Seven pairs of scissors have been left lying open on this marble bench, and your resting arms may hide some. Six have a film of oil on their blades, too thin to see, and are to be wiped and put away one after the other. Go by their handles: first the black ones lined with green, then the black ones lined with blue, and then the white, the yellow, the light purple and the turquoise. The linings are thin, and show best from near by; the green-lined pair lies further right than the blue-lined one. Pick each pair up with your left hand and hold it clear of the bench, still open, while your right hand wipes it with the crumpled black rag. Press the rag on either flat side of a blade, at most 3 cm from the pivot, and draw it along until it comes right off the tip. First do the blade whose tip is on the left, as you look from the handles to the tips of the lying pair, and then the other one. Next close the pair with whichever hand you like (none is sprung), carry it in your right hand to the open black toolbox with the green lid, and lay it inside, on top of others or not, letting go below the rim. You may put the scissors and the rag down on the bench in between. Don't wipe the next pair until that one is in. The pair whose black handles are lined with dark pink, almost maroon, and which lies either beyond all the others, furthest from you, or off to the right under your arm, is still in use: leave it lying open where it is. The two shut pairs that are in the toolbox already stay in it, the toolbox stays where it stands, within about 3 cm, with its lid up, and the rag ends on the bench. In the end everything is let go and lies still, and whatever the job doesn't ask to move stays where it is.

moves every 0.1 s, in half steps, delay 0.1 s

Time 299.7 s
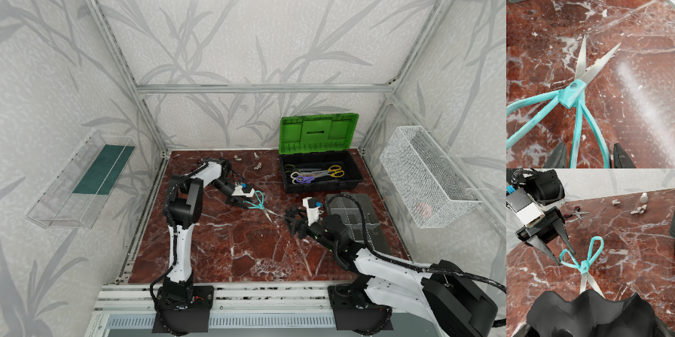C551 R534683343436529571576538553077 L495700361574560469462499407033

L504482501498498493490
L506486500498498493490
L503490500
L503492500
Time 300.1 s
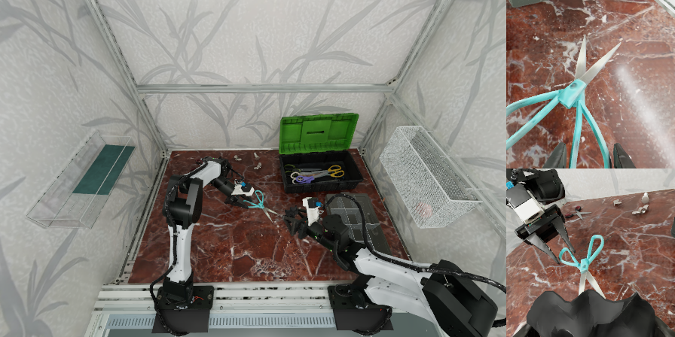C551 R534683343436529571576538553077 L495698360575558469463499407033

L501496501
hold
hold
hold
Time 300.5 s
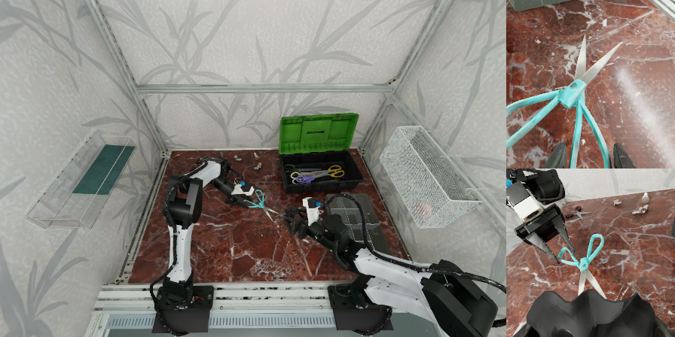C551 R534683343436529571576538553077 L495698360576557469463499407033

R480502520497500497490
R460506536493498493490
R441502554493496493490
R434494559496496496490
R430492558497496497490
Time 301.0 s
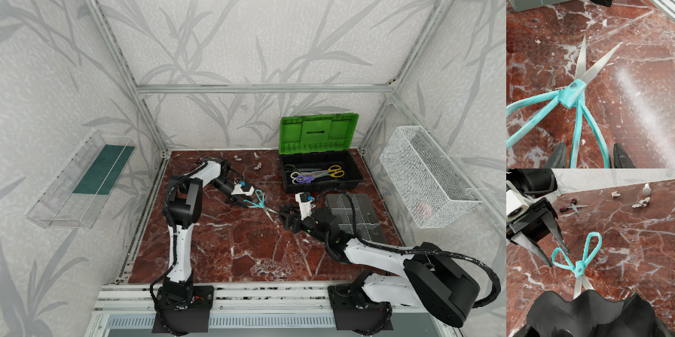C551 R529685349437536569577537551077 L495698360576557469463499407033

R450494535
R450496535500496500490
R448498540
R432500552499496499490
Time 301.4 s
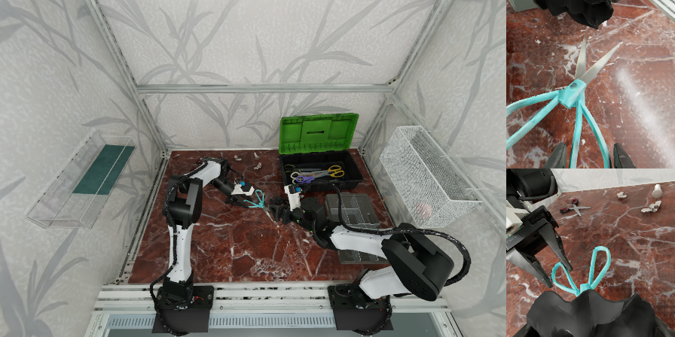C551 R520686357436538567577537552077 L495698360576557469463499407033

R439512545497496497490
R451524534496496496490
R479536511493498493490
R498536496494498492490
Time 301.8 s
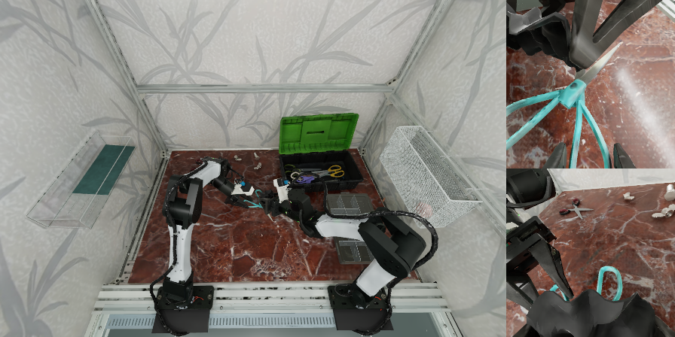C551 R512689365436540566577537552077 L495698360576557469463499407033

R513516482502496489490
R523512475508494485490
R532512467513490479490
R536512463516488476490
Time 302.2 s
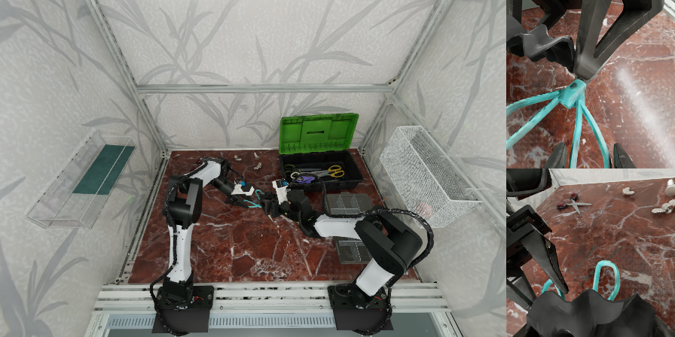C551 R513690364437541565577534554077 L495698361576558469463499407033

R536512463516490476490
R540512464514492478490
R549512466509498484490
R555512469505502488490 L501496499
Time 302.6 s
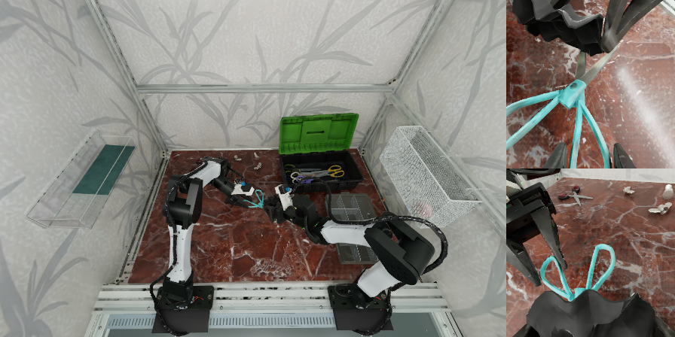C551 R518691359437542565577523560077 L495698361575558469463499407033

R559490470507506495490 L501496499
R559470470510506501490
R515460486511500502490
R471462506513492501490
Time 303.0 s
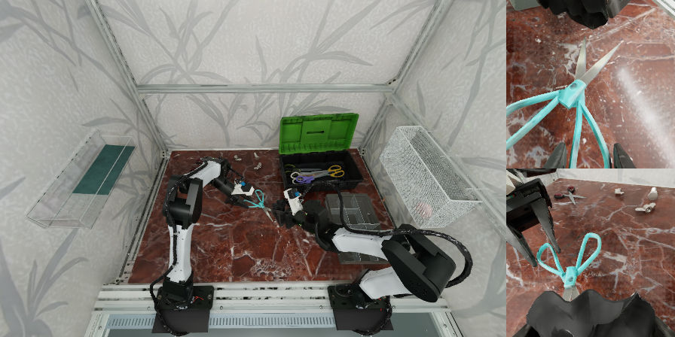C551 R526688354438539568578520559077 L495698361576558469463499407033

R458484511505492497490
R442492518504490496490
R430498521504488496490
R418504529504486493490
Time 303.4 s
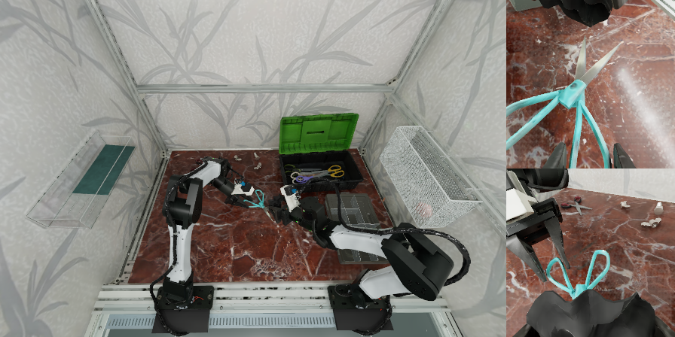C551 R520684357436537567576518563077 L495698361576558469463499407033

R426520525501488490490
R437528519501490490490
R465538503497492489490
R485542492494496489490
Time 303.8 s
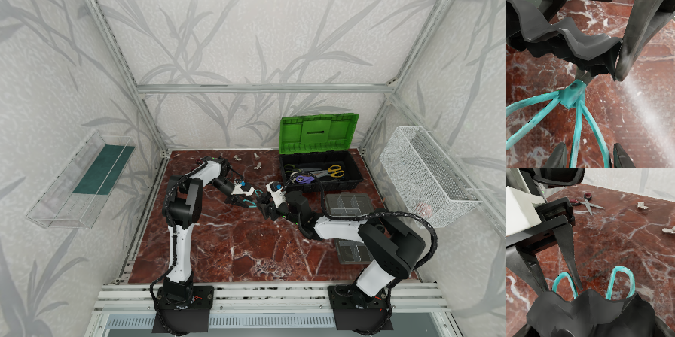C551 R509688362434540563573515567077 L495697361576558470463500407033

R504524477494498495490
R512522465494498495490
R520522454491498498490
R526524443489498498490
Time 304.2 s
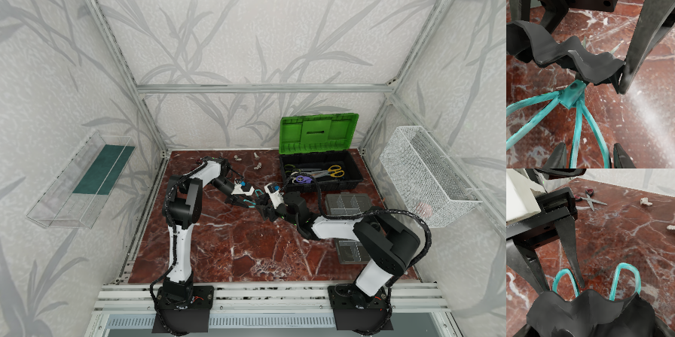C551 R508689361433540563572515568077 L495698361576558470463500407033

R531524442487500496490
R531524442487500496490
R532524440489498498490
R532526440490498496490
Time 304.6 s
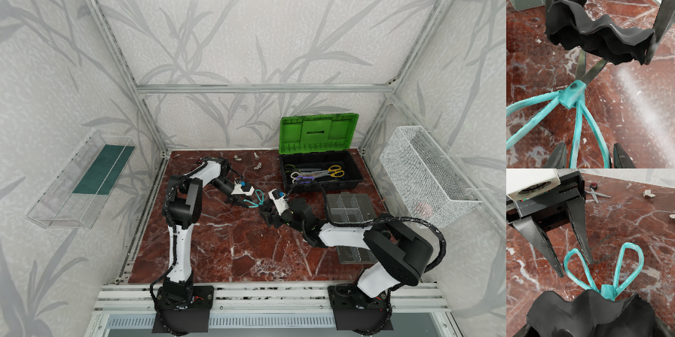C551 R512690353432541561571517568077 L495697361576558470463500407033

R535510437493496499490
R533492436499496501490
R529468443506496508490
R523448453509496514490
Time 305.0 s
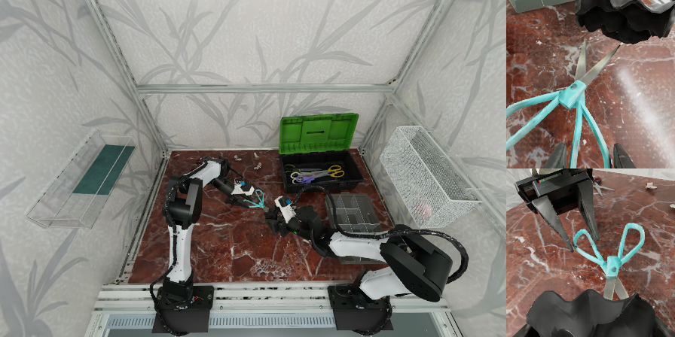C551 R517689345431540560570518569077 L496697361576557469463499407033

R512464471506498511490
R507486483
R502510486
R502514489
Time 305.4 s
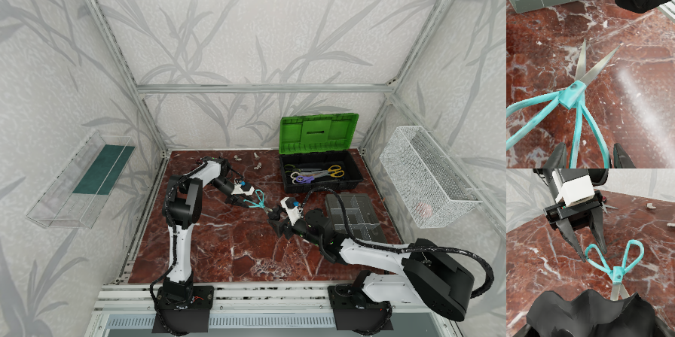C551 R519682342428533561568518571077 L496697361576557469463499407033

R502512489
R502512489
R501510490
R502506494
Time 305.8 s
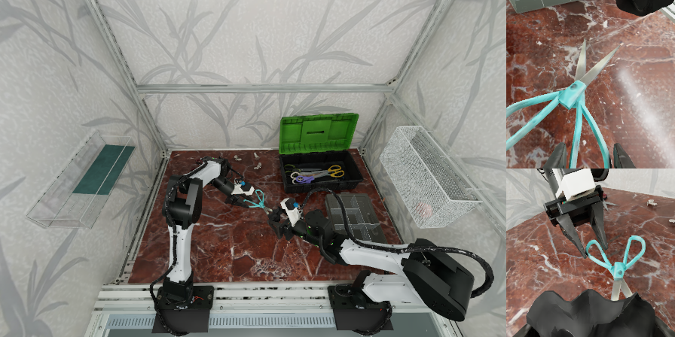C551 R519683341428534560568518571077 L496697361576557469463499407033

R501500499
hold
hold
hold
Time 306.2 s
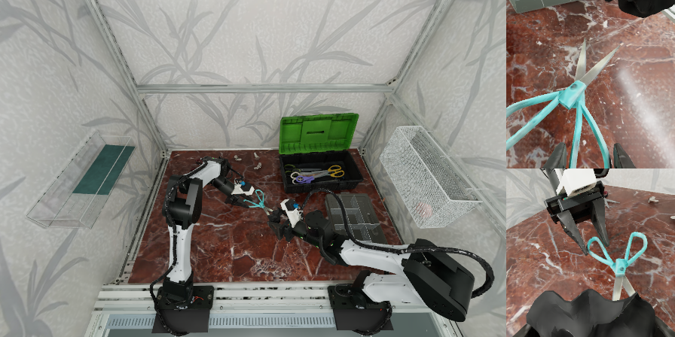C551 R519684340428534560568519571077 L496697361576557469463499407033

hold
R520540486483496474490 L504524520511498499490
R538580472465492450490 L508544539524496497490
R566596474445496424490 L508572539523496499490
R588596485435502407490 L506590538518496498490
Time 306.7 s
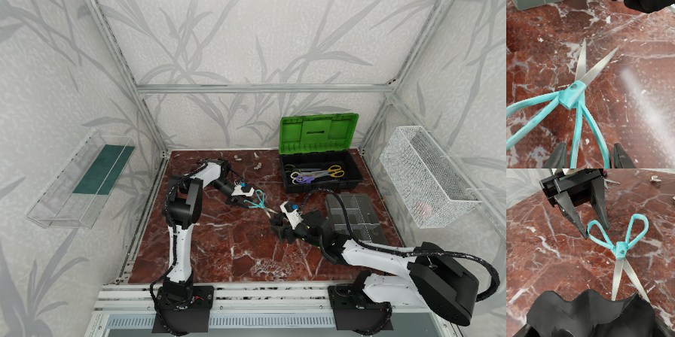C551 R522689338432548555569518570077 L496700362577558472464503407033

R608598481427504395490 L503588521504498501490
R623612467417502386490 L499590504489498503490
R621620458414500386490 L498584496482500505490
R616610456414498392490 L498576496483500507490
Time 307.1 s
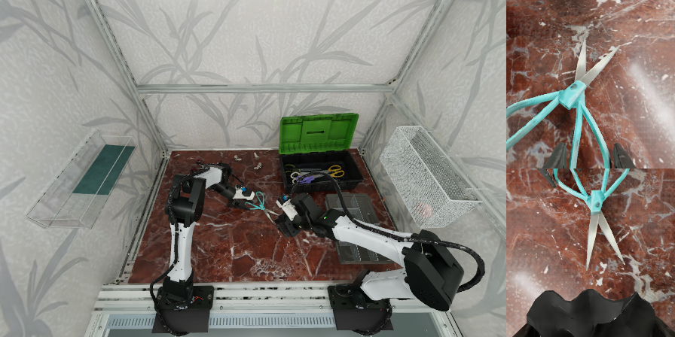C551 R531699341463586535577507564077 L496709364577558474465505406033

R580592467435498423490 L500556500489500503490
R550578477452498449490 L500536506
R531562480467498471490 L500524508499500501516
R518552489476498479490 L500522508499500501516
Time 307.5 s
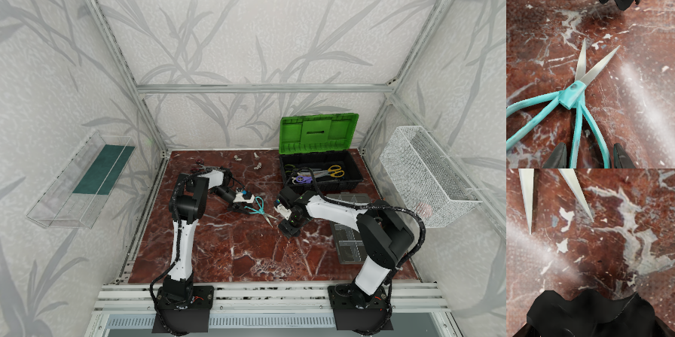C551 R539713339495600507579500562077 L496715362576558471465499406033

R516534491484498485490 L500522508499500501514
R515518492488498489490 L500522508
R515508489491498492517 L500500506503500500500
R516506491491498492517 L499476501508500500500
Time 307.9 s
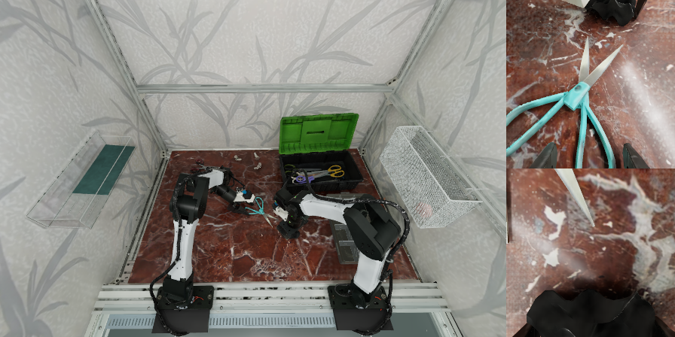C551 R539717339499600502579499562077 L496716363576558471465499406048

R516506491491498492515 L484436509518496498500
R516506491491498492500 L467402519527490497500
R503486500501496501500 L438384539532482497507
R488464511512496513500 L413386556532474497507
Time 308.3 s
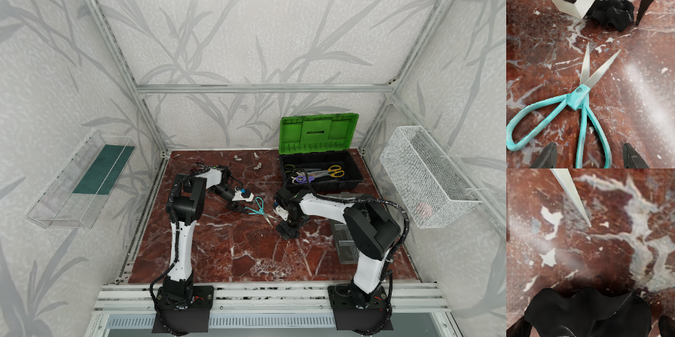C551 R540717339500600502579499562092 L494709364578558476467505406049

R461424529532492531500 L416420546524474497505
R439388547547488547500 L432448528514480499500
R405384571561484557487 L466470508508490500500
R379398588567480563487 L490478499506498500500
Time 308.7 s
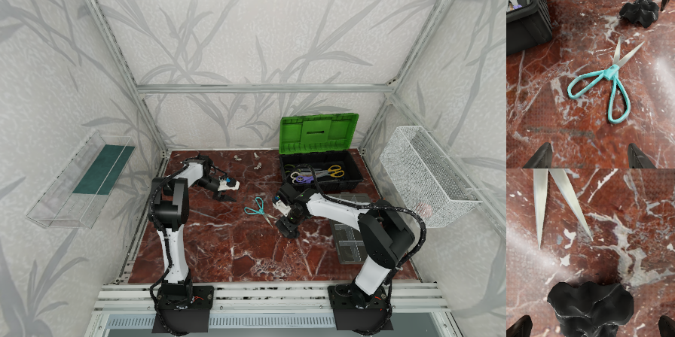C551 R535707344487598516577500564089 L480697373581559495481517403055

R375426589564480557483 L500482494
R375434587563480553490 L500482494
R407456562546488538491 L500482494
R438482536528494525500 L500482494
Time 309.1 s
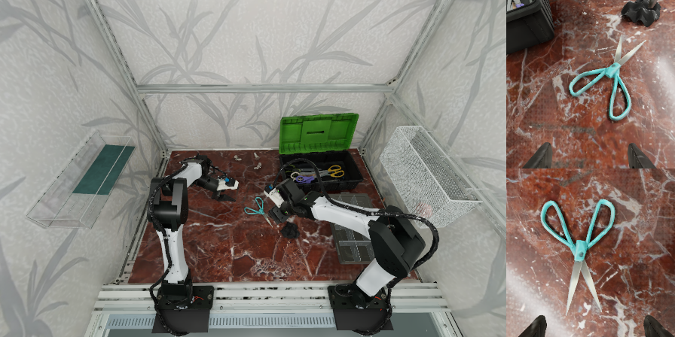C551 R521697356463584540572499570069 L480697373581559495482517403055

R464496516514496515500 L501482496
R476496508509498511500 L500488497
R481490507508498509500 L500494497
R482490505508498509500
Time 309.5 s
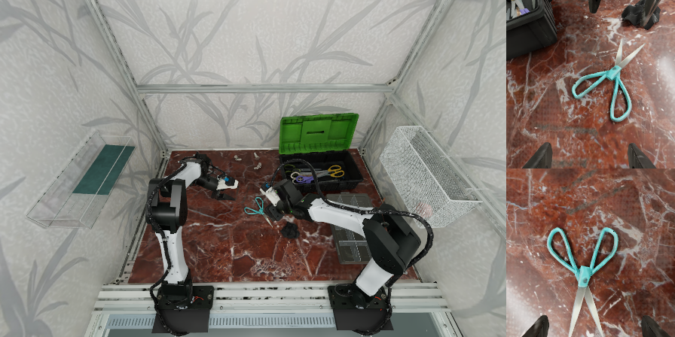C551 R516697359458579544571498570067 L480695373581559497482519404055

R483492504506498508500
R483492504506498508500
R487492502505498507500
R490494502503498505500
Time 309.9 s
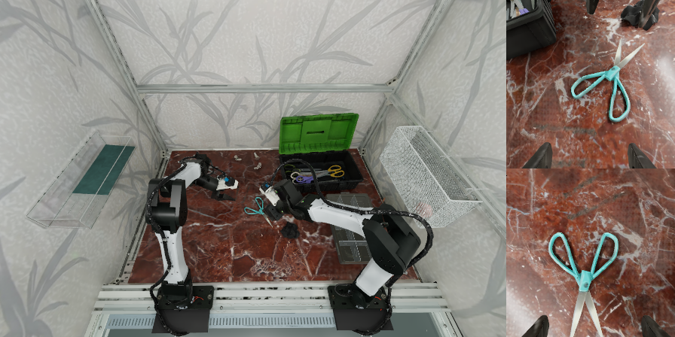C551 R515697359457578546571498571067 L480695373581559496482519403055

R494496500
R496496499
hold
hold
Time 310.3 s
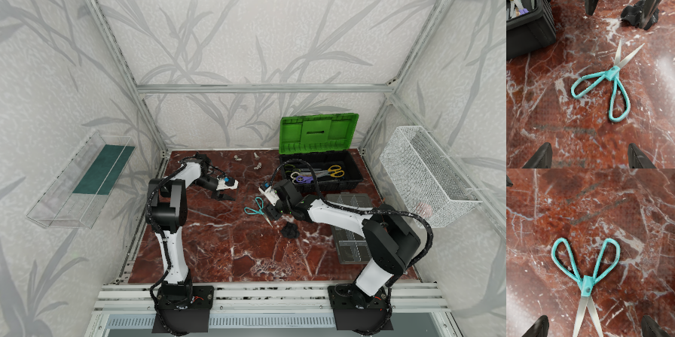C551 R514696360455576546570498571067 L480695373581559496482519404055

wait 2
R501522499496500496495
R500542497491500492495
R498572496485500487491
R496588496482500484493
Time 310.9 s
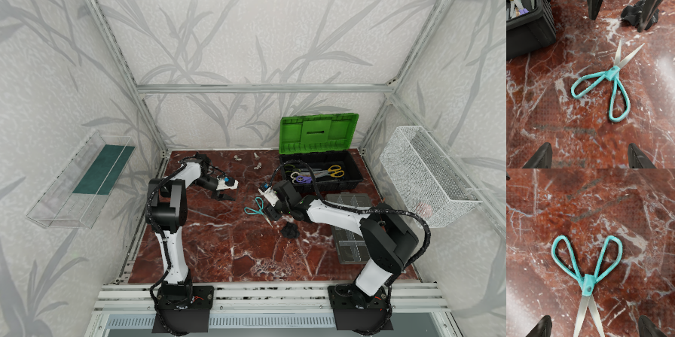C551 R514699359456578544570499571061 L480695373581559496482519404055

R494568498487500488500
R492548503491500492500
R489532509494502495500
R489520512
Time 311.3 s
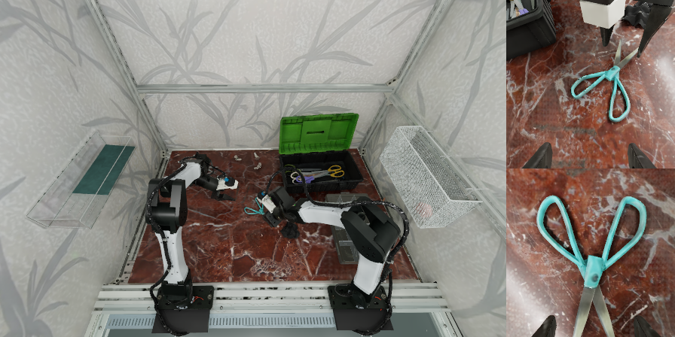C551 R515713357462585537569499572056 L480695373581559496482519404055

R491522510496502496500
R495520509496502496500
R494514510
R498514506497502497500
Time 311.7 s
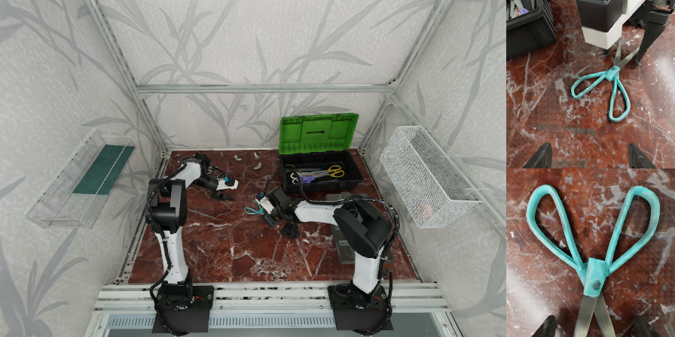C551 R514717357464587534569500572056 L480695373581559496482519404055

R500516503496502496500
R503516503496502496500
R504522501494502495500
R508528497494502492500
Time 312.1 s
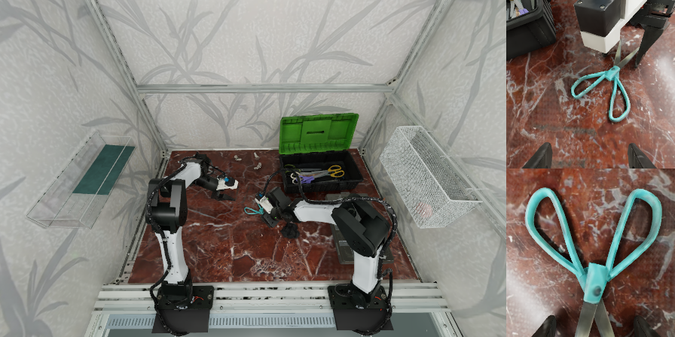C551 R514717358464586535569500572056 L480695373581559496482519404055

R510534495492502491500
R514540491491502489500
R515540489489502488500
R519540488489502488460
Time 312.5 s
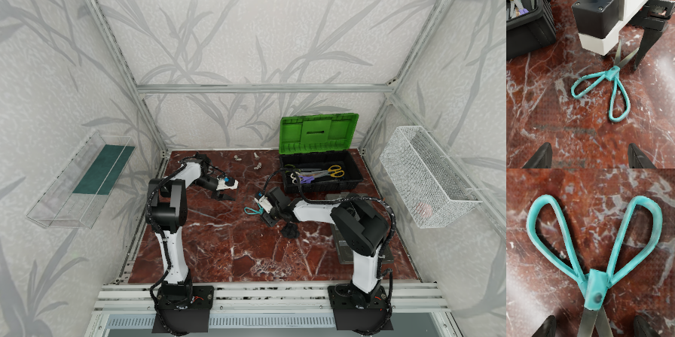C551 R512717359462586535569500572056 L480695373581559496482519404055

R520540486488502487460
R523540486489502485463
R525540484489504485483
R526540486489504485490
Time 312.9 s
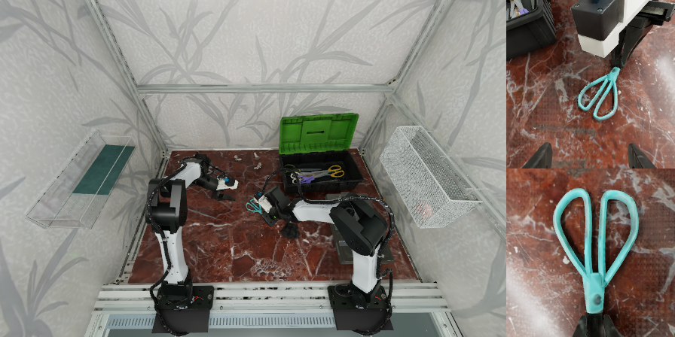C551 R511717359461585535568501573010 L480695373581559496482519404055

R526540486489504485491
R527540484488504484491
R526540486489504485491
R525540484489504485491
R527540484488504484491
R527540484488504484491
R526540486489504485491
R525540484489504485491
R526540486489504485491
R526540486489504485491
R525504484492506491491
R523470486497510497491
R546436490493522496491
R566404495490534494491
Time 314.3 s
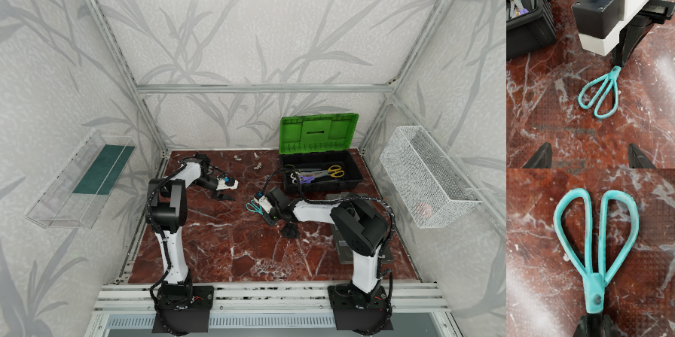C551 R513716358462586534569502572010 L480695373581559496482519404055

R581372524487554494491
R593356546483570493491
R612364570481590494491
R630384573478604494491
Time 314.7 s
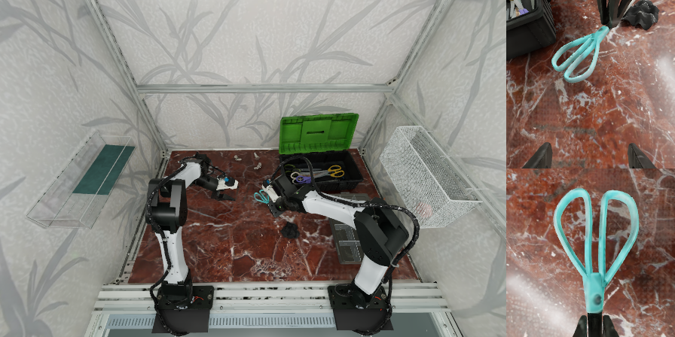C551 R520698362469587538584506554010 L480695373581559496482519404055

R643420574480614495491
R646444579484620497491
R646480582490622499491
R648498584494624500491
